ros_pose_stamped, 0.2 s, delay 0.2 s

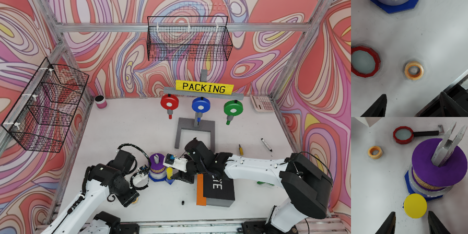R 210 66 100, 12 71 -69, 99 -16 1, 41. L 135 245 86, 11 -8 -99, -75 -66 -3, 67. Camera -114 67 872, 63 -1 -78, -2 -100 0
right_pose: {position: {x: 0.2096, y: 0.0655, z: 0.1001}, orientation: {x: -0.700, y: -0.597, z: -0.299, w: 0.251}}
right_gripper: {position: 0.0409}
left_pose: {position: {x: 0.1350, y: 0.2452, z: 0.0862}, orientation: {x: 0.907, y: -0.414, z: 0.068, w: 0.014}}
left_gripper: {position: 0.0665}

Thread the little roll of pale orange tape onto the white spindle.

right_pose: {position: {x: 0.2185, y: -0.0098, z: 0.1344}, orientation: {x: -0.790, y: -0.493, z: -0.303, w: 0.202}}
right_gripper: {position: 0.0420}
left_pose: {position: {x: 0.1352, y: 0.2458, z: 0.0797}, orientation: {x: 0.868, y: -0.496, z: 0.004, w: -0.004}}
left_gripper: {position: 0.0664}
